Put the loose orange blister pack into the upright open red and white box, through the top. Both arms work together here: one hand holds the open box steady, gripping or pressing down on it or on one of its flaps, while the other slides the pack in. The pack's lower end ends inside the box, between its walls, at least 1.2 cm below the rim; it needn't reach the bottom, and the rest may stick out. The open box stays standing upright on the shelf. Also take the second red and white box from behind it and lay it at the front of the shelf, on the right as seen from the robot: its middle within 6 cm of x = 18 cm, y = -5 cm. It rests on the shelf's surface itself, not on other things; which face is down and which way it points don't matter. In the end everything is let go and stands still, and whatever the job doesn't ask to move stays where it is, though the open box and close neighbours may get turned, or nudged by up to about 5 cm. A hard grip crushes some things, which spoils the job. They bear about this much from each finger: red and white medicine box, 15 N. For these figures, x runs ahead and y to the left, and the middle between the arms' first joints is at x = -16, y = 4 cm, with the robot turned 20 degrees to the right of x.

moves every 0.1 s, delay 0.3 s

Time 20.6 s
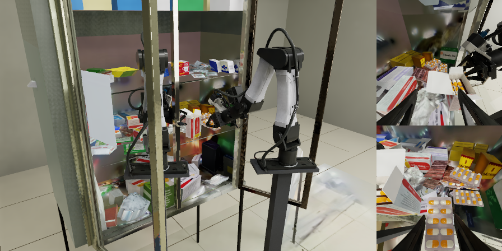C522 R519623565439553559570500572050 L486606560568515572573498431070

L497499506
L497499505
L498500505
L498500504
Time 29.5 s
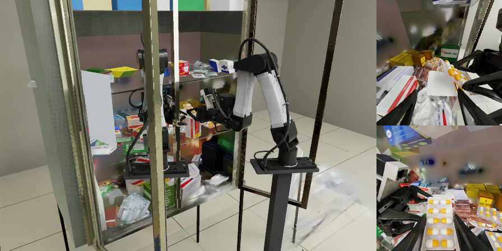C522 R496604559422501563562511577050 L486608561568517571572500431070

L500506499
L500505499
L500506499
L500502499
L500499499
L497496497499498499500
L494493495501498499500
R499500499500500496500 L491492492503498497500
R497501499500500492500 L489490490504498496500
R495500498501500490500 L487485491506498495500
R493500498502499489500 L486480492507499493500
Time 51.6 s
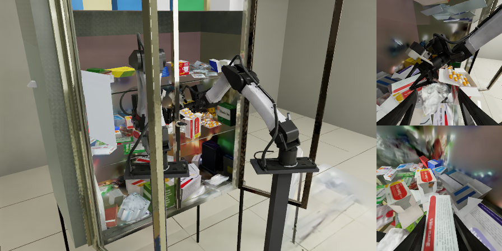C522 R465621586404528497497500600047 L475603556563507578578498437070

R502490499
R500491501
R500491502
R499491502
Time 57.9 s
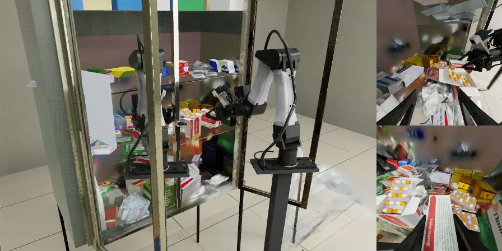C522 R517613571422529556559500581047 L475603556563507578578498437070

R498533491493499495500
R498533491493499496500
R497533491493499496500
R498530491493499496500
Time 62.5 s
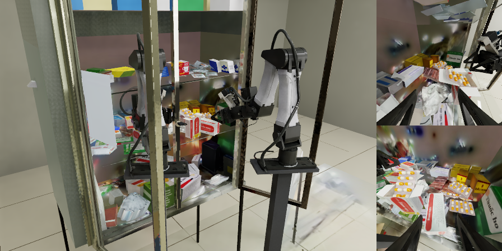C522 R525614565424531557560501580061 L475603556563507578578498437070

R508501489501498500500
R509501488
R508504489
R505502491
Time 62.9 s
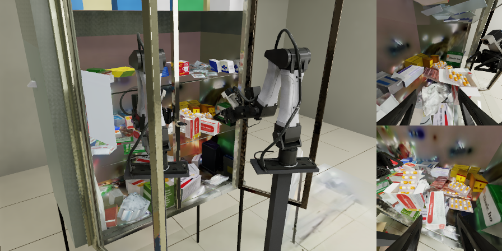C522 R527612563423530557560502580061 L475603556563507578578498437070

R503505492
R503507492
R503508492
R503508493
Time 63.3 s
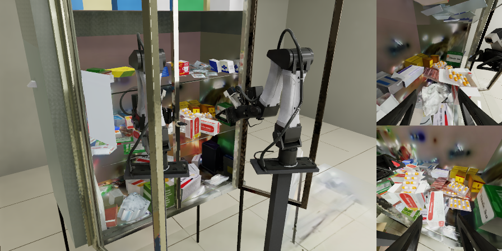C522 R529611562423528557560502580061 L475603556563507578578498437070

R502506495
R501503497
R501502498
hold
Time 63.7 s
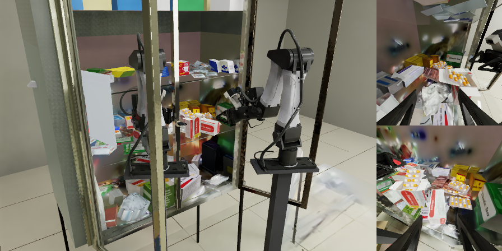C522 R529612560423530556559502581061 L475603556563507578578498437070

hold
hold
hold
hold
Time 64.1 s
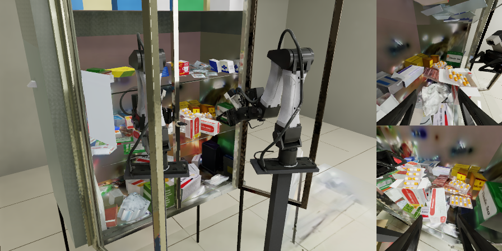C522 R530613560422530555558501581061 L475603556563507578578498437070

hold
hold
hold
hold
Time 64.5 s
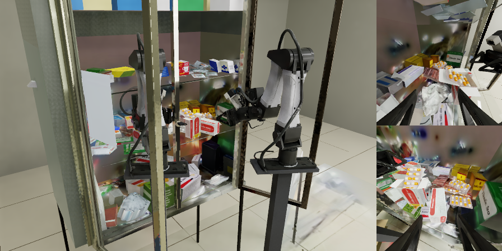C522 R530613560422530555558501581061 L475603556563507578578498437070

hold
hold
hold
hold
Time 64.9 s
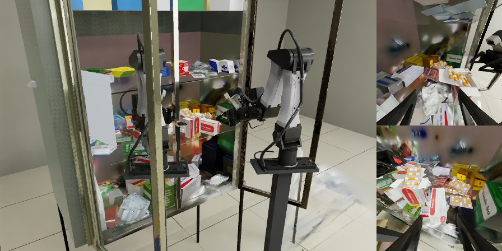C522 R530613560422530555558501581061 L475603556563507578578498437070

hold
hold
hold
hold
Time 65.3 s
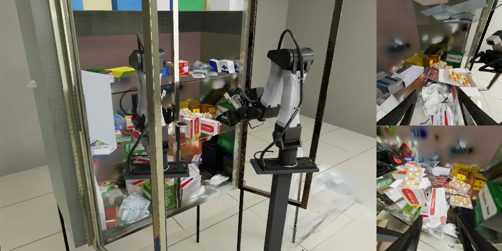C522 R530613560422530555558501581061 L475603556563507578578498437070

done
